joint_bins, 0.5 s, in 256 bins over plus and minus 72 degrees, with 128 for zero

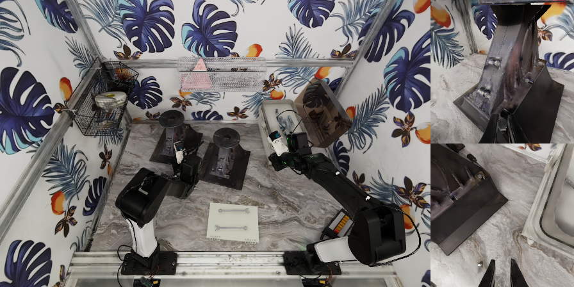R joints 15 82 61 -29 -7 -12, 374 -186 170, 60 28 -75, 46 -88 4, 16. L joints -26 106 41 44 -51 -15, 433 234 117, 88 44 -21, 44 -90 -2, 10. Camera -131 64 893, 63 0 -78, 0 -100 1

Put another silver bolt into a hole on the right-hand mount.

109 172 199 97 107 90 65 135 135 132 134 134 132 0
